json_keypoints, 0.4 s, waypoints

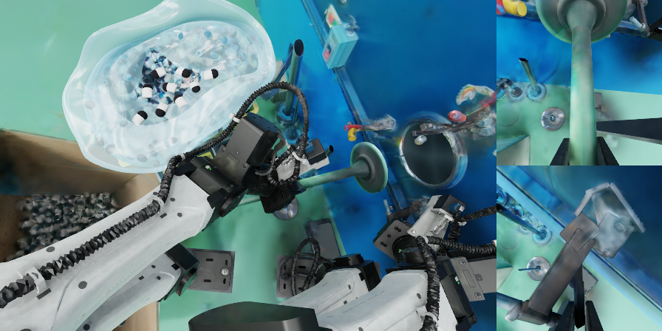R 108 -298 533, 47 -30 -83, -54 -84 0, 9. L 179 -77 585, 13 -71 -69, -92 -35 19, 21. Camera 52 -2 1071, 32 6 -95, 7 -100 -4
{"right": {"points": [51.7, -262.1, 632.5, 116.1, -285.4, 533.0, 100.5, -309.9, 532.8]}, "left": {"points": [163.1, 8.5, 668.3, 160.0, -83.9, 589.2, 197.3, -69.8, 581.6]}}

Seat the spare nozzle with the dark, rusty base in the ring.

{"right": {"points": [51.1, -260.1, 630.3, 111.9, -285.7, 529.6, 100.5, -302.2, 528.9]}, "left": {"points": [159.3, -12.9, 689.0, 168.2, -111.8, 620.8, 186.1, -104.5, 615.6]}}
